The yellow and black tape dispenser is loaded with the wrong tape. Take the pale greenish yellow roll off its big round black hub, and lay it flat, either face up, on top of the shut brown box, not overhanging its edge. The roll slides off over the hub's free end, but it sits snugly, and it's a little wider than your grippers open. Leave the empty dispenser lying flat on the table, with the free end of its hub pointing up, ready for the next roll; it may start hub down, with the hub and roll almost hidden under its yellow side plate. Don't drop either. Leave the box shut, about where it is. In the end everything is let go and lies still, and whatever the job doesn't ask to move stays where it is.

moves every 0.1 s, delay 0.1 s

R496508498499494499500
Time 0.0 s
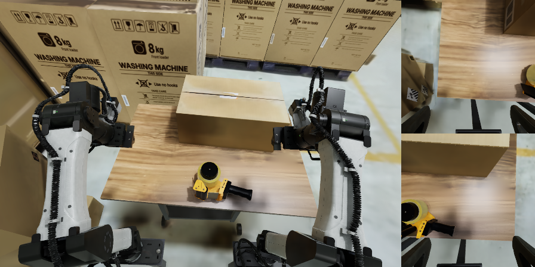C552 R575625343502587549600499498094 L437628344500590544600501498094

R492516495498488499500
R483531491496476497500
R476537488497466497500
R470540487498458497489
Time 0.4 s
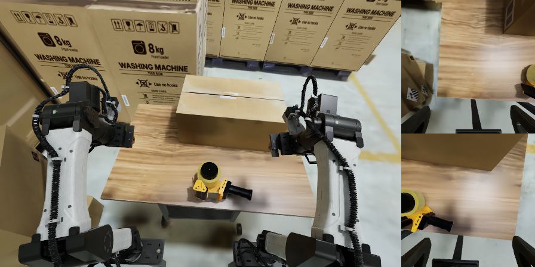C552 R574634340498591542600498508094 L437628344500590544600501498094

R467540489499454497489
R466541490500453497489
R466541490500452497494
R467541489500453498500
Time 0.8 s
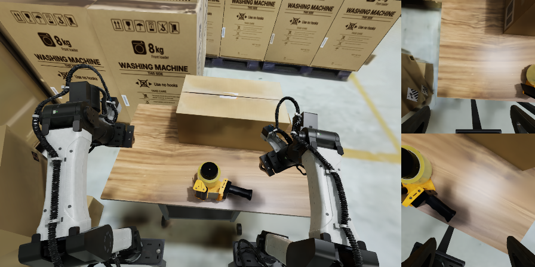C552 R566650335486594531588498547080 L437628344500590544600501498094

R468541488500453498500
R468543487499453499500
R468545487498453499500
R473538490498460500500
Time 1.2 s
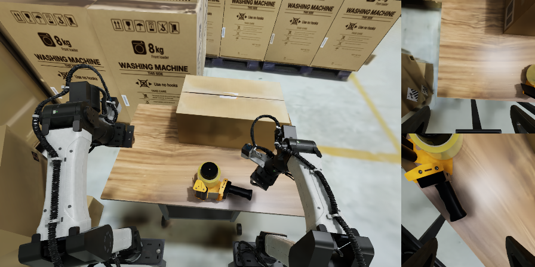C552 R557665330479596518559498581078 L437628344500590544600501498094

R478531491498467501500
R486517495499479502500
R490508496499487502500
R493503496499493503500
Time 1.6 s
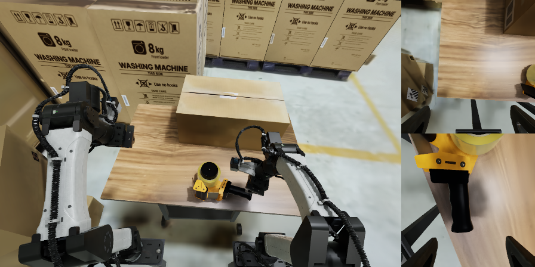C552 R552674329477597510533498594078 L437628344500590544600501498094

R493502494498495503500
R493502493497496503500
R494502492497497503500
R494502492497498503500
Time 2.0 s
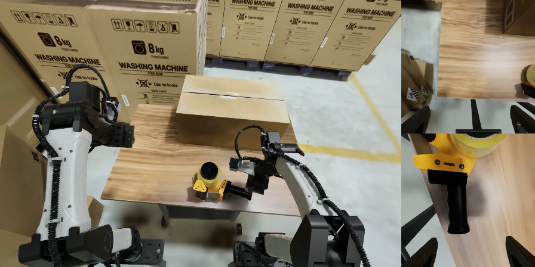C552 R552674330477597511529496596078 L437628344500590544600501498094

R496502493497498503500
R497501494497499502500
R498500495
R499500495
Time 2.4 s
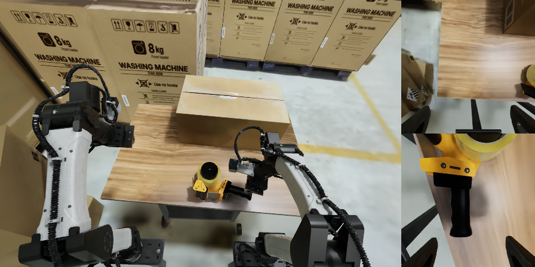C552 R551675329474596509527498596078 L437628344500590544600501498094

R500500497
hold
hold
hold
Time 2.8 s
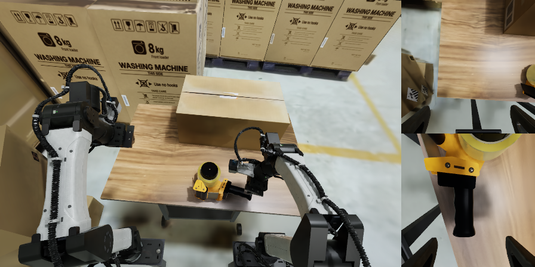C552 R550675328474596507527500596078 L437628344500590544600501498094

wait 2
R500506499
R499512497
R498525495
R497532497
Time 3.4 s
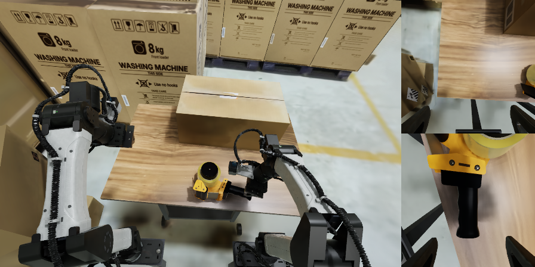C552 R550678326474596504527503596078 L437628344500590544600501498094

R498524503505501500500
R499521509507502500500
R500518514508502499500
R500520512507502500500
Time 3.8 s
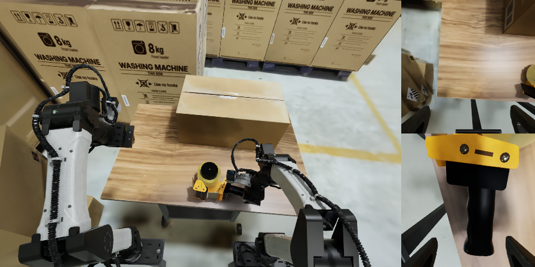C552 R549687322474596502526505596078 L437628344500590544600501498094

R500515512506502500500
R501513512505502500490
R501511512505502500490
R501512510504502500495
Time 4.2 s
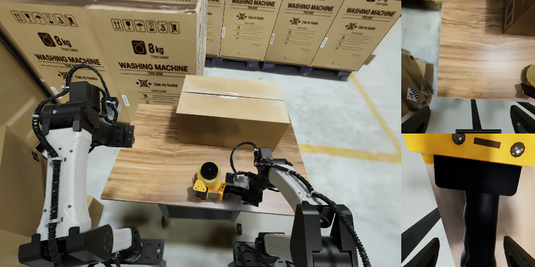C552 R549691323474596503526504597071 L437628344500590544600501498094

R501511509504502500500
R501510509504502500500
R501509509504502500493
R501510508504502500493
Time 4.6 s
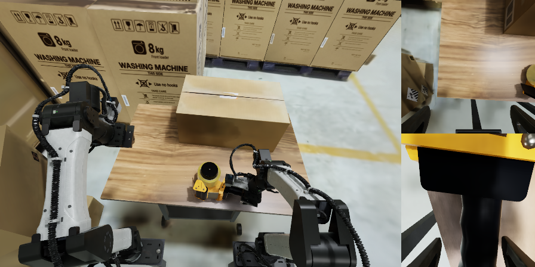C552 R549695323474596504526503597068 L437628344500590544600501498094

R501507507504502500500
R501504507504502500500
R501502508504502500500
R501501508503502500500
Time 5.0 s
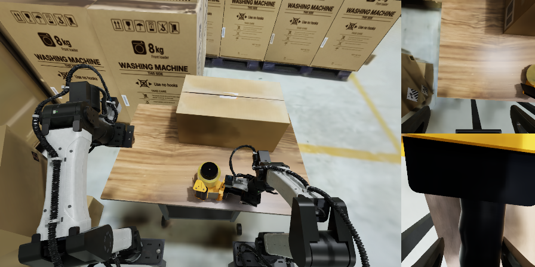C552 R549696324474596504526503597063 L437628344500590544600501498094

R501501507503502500500
R501501505502502500500
R501501503
hold
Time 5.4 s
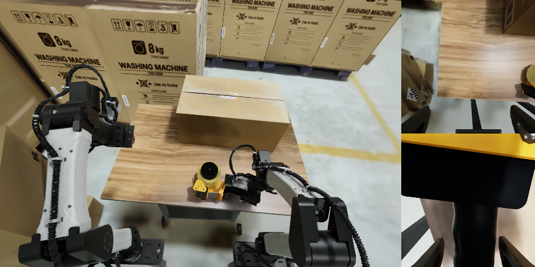C552 R549697325474596507526500597063 L437628344500590544600501498094

hold
hold
hold
hold
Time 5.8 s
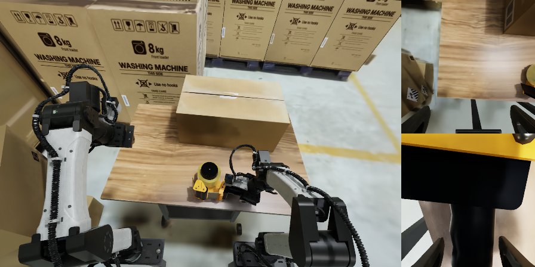C552 R549697325474596507527500596063 L437628344500590544600501498094

R500500500500500499460
R500500500500500499460
R500500500500500499460
R501500500500500499465
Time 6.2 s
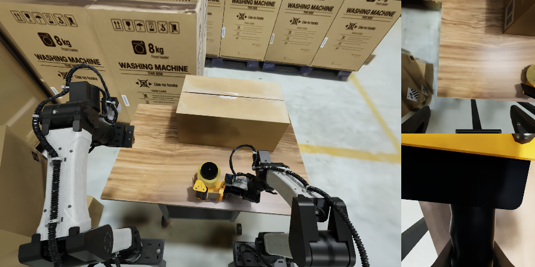C552 R549697325474596507527500596036 L437628344500590544600501498094

R501500500500500499464
R501500500500500499464
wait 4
R497498502501500502490 L506506501501505499500
R494496505502500504490 L512512503502511498500
R492495509503498505490 L523523506504521495500
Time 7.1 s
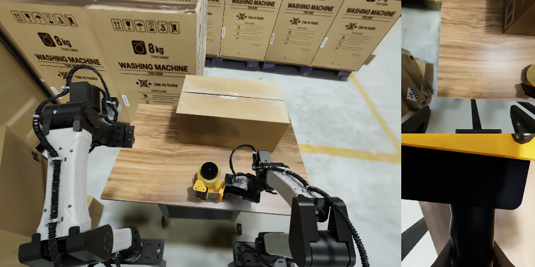C552 R549697325474596507527500596036 L437629344501590543600501497094

R491494513504496506490 L533526508508529493500
R492494520503492506490 L541525510511535491500
R493494527503487506490 L546523513514539490500
R494494534503482507490 L548522515515541489500
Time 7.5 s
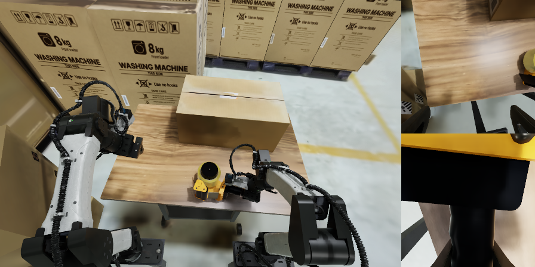C552 R550697326474596505526502597036 L444642345515591539597494475094

R493494538505479507490 L549523515515542489500
R491493541506478508490 L549522515516542489500
R490492544507478508490 L550525515515542488500
R489492546508478508490 L549529514513542488500
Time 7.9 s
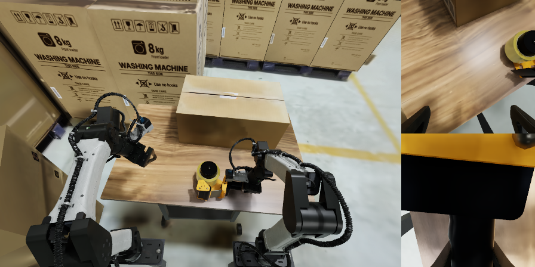C552 R551697333474596496510507599036 L455652348537585537581490442094

R487492547508478509490 L549530513512542487500
R500500500500500500490 L500500500500500500500
R500500500500500500490 L500500500500500500500
R499499490501504500490 L498494497
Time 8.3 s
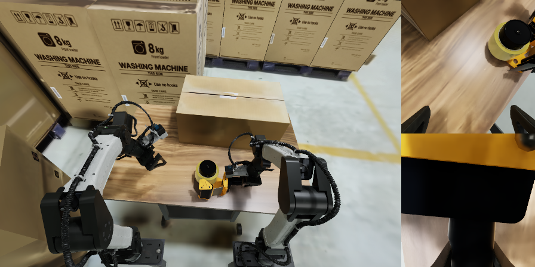C552 R551698337474596492500508600036 L463662351549582528563489423094

R500498494 L504496497
R500499495 L503497497
R500499495 L503497497
R494492496500501503490 L505499498500503498500
R489485497502501506490 L508501498501505497500
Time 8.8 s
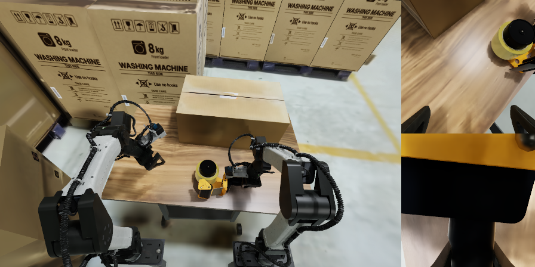C552 R551698337474596494502507600036 L462661351548582530564490424094

R487476500505499505490 L513505499502510496500
R486466502507498504490 L518509500502515494500
R486468511506492504490 L524513501502518493500
R486473520504487505490 L526515500502520492500
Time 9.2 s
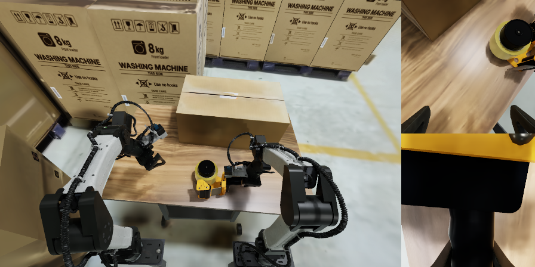C552 R551695337477597497502503600036 L464663351550582528559491420094

R486477532504483507490 L527513500504520491500
R485482539503480508490 L527513499504520490500
R485486538502478508490 L528513499504520490500
R484486535501476509490 L528513499504520490500
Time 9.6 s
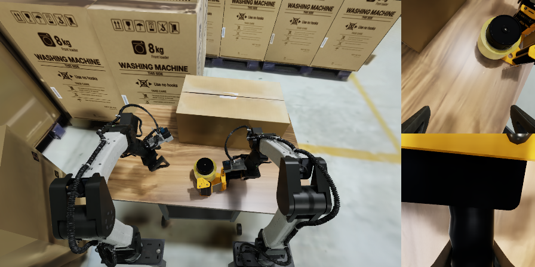C552 R550692346480598496490503599036 L469667353557579521545491411094

R484490525501480509490 L528513498503520490500
R485496517500483509490 L527512498503520490500
R486501507500489508490 L527511498503520490500
R487505502499491508490 L527508500504520490500
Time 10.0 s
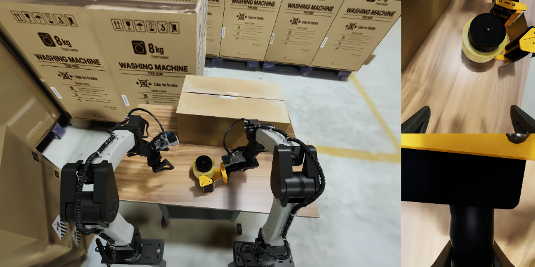C552 R550693355481598494475501597036 L475673353564576511529490405094

R490508499498494506490 L527505501505519489500
R492511499498494504490 L526503503506519489500
R496513498497495501490 L526503503506519489500
R498514498497495500490 L525503503505518489500
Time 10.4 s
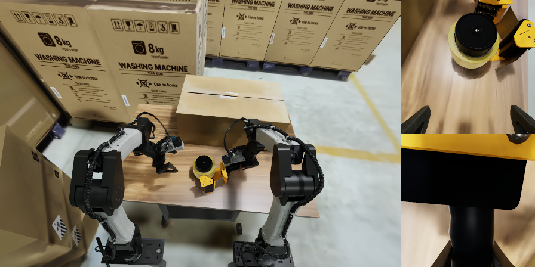C552 R550693356480598495473499596036 L480678354568573502512492401094

R498514498497495499490 L521500501504514490500
R498513498497495499490 L519498500502512491500
R498511497498495499490 L517497499502511491500
R498511497498495499490 L517498499501511491500
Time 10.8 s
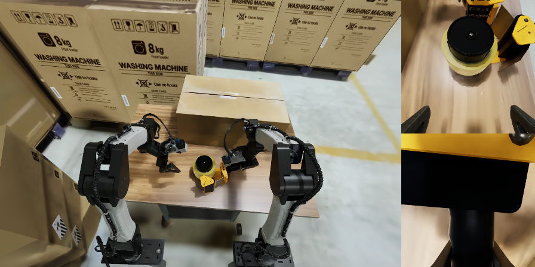C552 R550694356480598495472499596036 L484681355571571497499497400094

R498510497497496500490 L517499495499510492500
R498510497498496500490 L515498494498508493500
R498510497498496500490 L515497493497508493500
R497510497498496500490 L514497494496508493500
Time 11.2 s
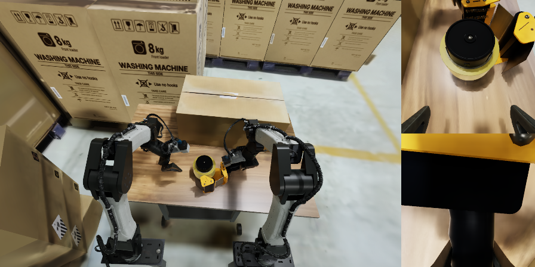C552 R550694356480598495472499596036 L487683357572569494491501400094

R497510497497496500490 L513497493495507493500
R497510497497496500490 L511496490494505493500
R497509497498496500490 L510495488494504494500
R497509497498496500490 L509494488493503494500
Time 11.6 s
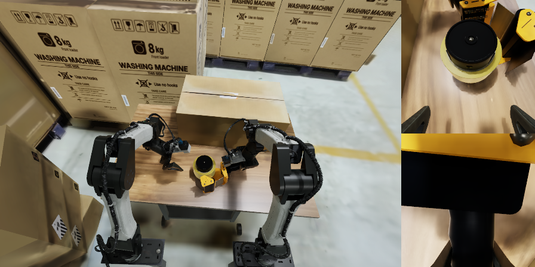C552 R550694356480598495472499596036 L488684358573568492486504401094

R497509497497496500490 L509494488493502494500
R497509497498496500490 L508494488493502495500
R497508497498496500490 L508494488493502495500
R497507496498496500490 L507495489493502496500
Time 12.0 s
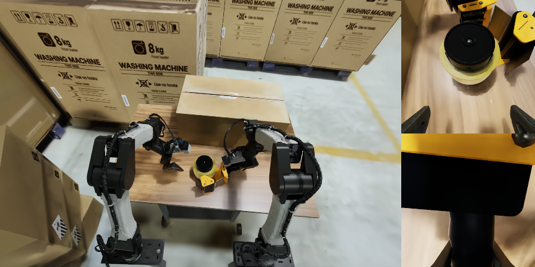C552 R550695356481598495472500596036 L489683357574567491485503401094

R497507496498496500490 L505497492494501497500
R497507496498496500490 L502498495496500498500
R497507496498496500490 L500499497
R497507496498496500490
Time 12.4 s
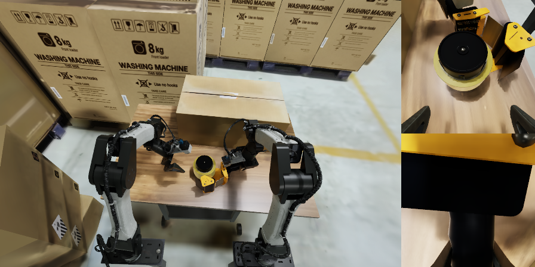C552 R550695356481598495472500596036 L490682355576564487484499401094

R497507496498496500490
R497507496498496500490
R497507496498496500490
R499507498498497501490
R501508500499498502490
R502508501
R502508501498498503514
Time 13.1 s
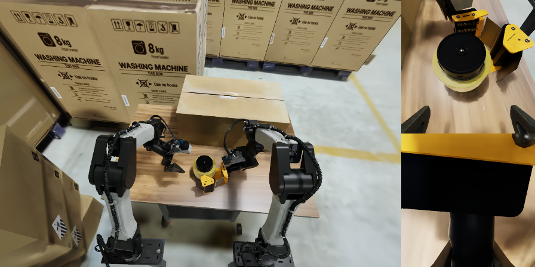C552 R550695356480598494472500596036 L490682355576564486484498401094

R501508501498498504505
R501507501498498505511
R500504502499498506500
R499501502499498506500
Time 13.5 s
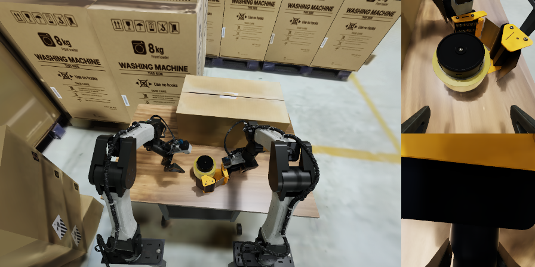C552 R550698356479598492471502596045 L490682355576564486484498401094

R500500503500499505500
R500499503500499504500
R500498503500500504500
R500498503500500504500
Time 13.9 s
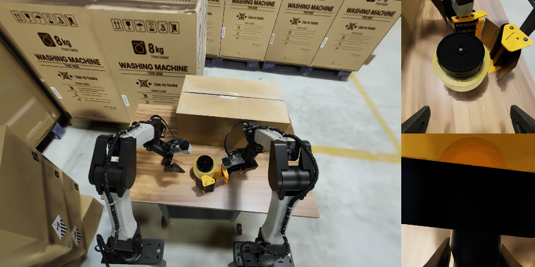C552 R550699355478597491470502595046 L490682355576564486484498401094

R501497503500500503500
R500497503
R499496503
R499498500
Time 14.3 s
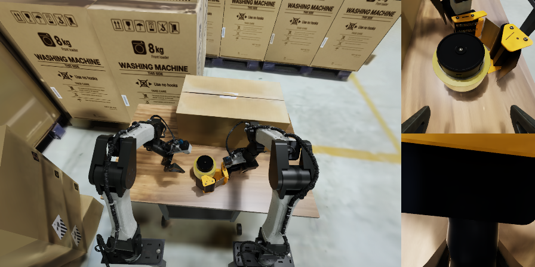C552 R550699356475597492470501595046 L490682355576564486484498401094

R500499498
R500499498
R500500498
hold
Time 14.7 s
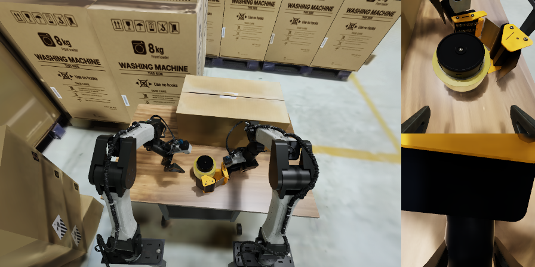C552 R550698357475596491470500595046 L490682355576564486484498401094

hold
hold
R500499499500500500493 L504505503
R500499499500500500493 L508509506501501501500
R500499500500500500460 L515519508
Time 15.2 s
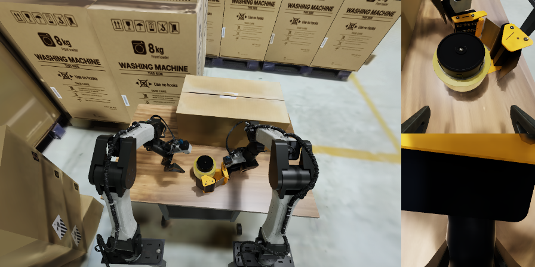C552 R550698356475596491470501595042 L490682355576564487484499401094

R500499500500500500460 L521529509501502501500
R500499500501500500465 L517524508
R500499500501500500465 L514525506
R500499500501500500465 L512523503
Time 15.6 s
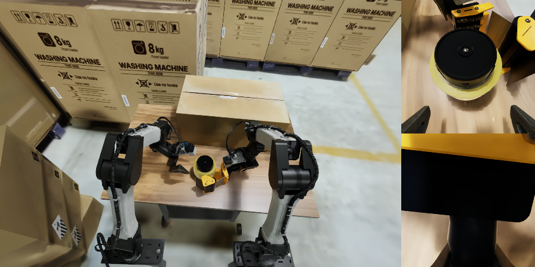C552 R550698356475596491470501595036 L495688357575564485481500402094

L512524501
L514521498
L515517498
L513512499
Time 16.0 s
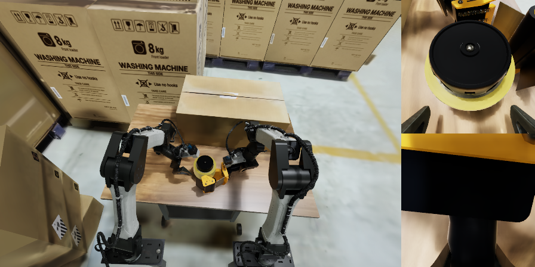C552 R550698356475596491470501595036 L499693357575564486481500402094

L512510498
L511509499
L510509497
L509508497
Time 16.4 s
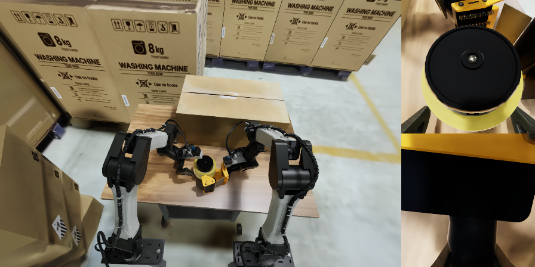C552 R550698356475596491470501595036 L502694357576564487481501402094

L509508497
L508507497
L507506498
L504506498
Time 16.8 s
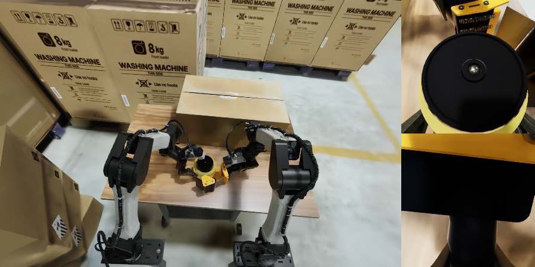C552 R550698356475596491470501595036 L504694356576564486482501402094

L503506498
L502506498
L502506498
L502506498
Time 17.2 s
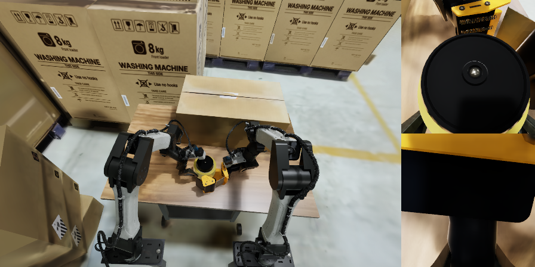C552 R550698356475596491470501595036 L505695356576564487482501402094

L502505498
L501504499
L500503499
L500502500
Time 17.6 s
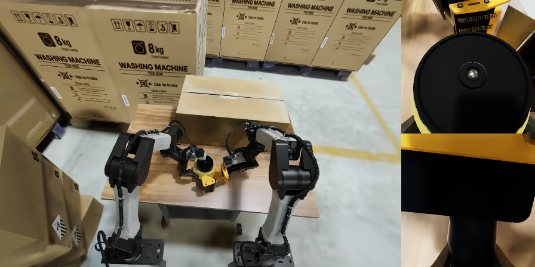C552 R550698356475596491470501595036 L505696356575565486482500402094

hold
hold
hold
L500500500501500500460
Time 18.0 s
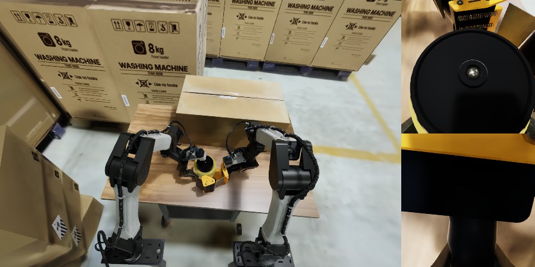C552 R550698356475596491470501595036 L505696356575565486482499402094

L500500500501500500460
L500500500501500500460
L500500500500500500460
L500500499500500500460
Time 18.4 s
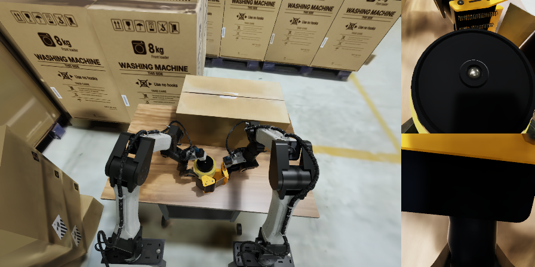C552 R550698356475596491470501595036 L505696356575565486482499402092

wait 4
L500497499500501500490
L500494499499502499490
L500488499
L501483500
L501477500
L501472500
L501466500
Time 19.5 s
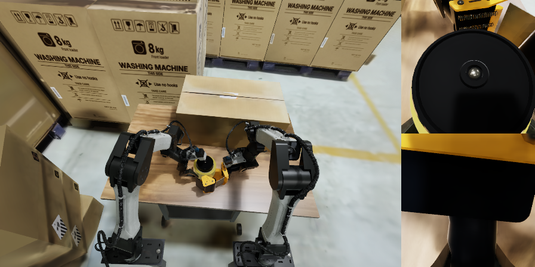C552 R550698356475596491470501595036 L505696356574565486482499402092

L501461500499502497490
L502456500500501497490
R502500500 L503451500500501496490
R503500500 L503453500501501495490
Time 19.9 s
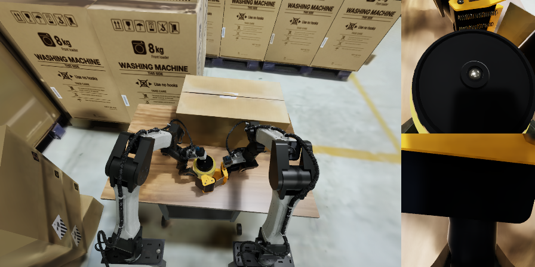C552 R549698356473596491470500596036 L504695356572567484481497402091

R503500501 L504455500501501494490
R504501500 L504457500502501493490
R504501500 L505458500502501493490
R503501501 L505458500502501493490
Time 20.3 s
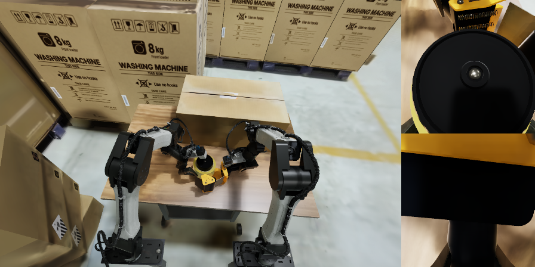C552 R549698356473596492470500596036 L504694356571568484481496402091

R502501501 L505458500502501493490
R503501501 L505461501502501493490
R503502500 L505467502503501493490
R504504500 L506474503503501492490
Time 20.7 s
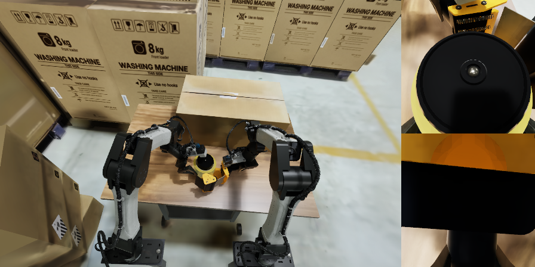C552 R548697356472596492469498595036 L504689355571569483481494402090

R504505500498500497490 L507480502503501492490
R505506499498501497490 L508485502503501492490
R505506499498501497490 L507487503503501493490
R505507498497502497490 L506490503503501494490
